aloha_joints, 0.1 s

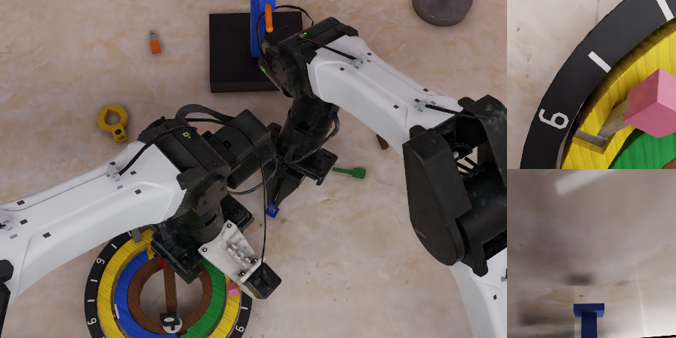R joints 33 135 106 -79 -29 57, 282 -34 52, -48 29 -83, -51 -86 -1, 7. L joints -48 105 74 -62 8 86, 198 55 75, -12 -6 -99, -72 69 5, 61. Camera -6 -1 845, 39 0 -92, 0 -100 0
[-0.835, 1.825, 1.295, -1.082, 0.138, 1.505, 0.65, 0.569, 2.348, 1.856, -1.383, -0.514, 0.999, 0.08]

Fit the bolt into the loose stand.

[-0.835, 1.825, 1.295, -1.081, 0.138, 1.505, 0.54, 0.573, 2.355, 1.820, -1.337, -0.497, 1.002, 0.00]
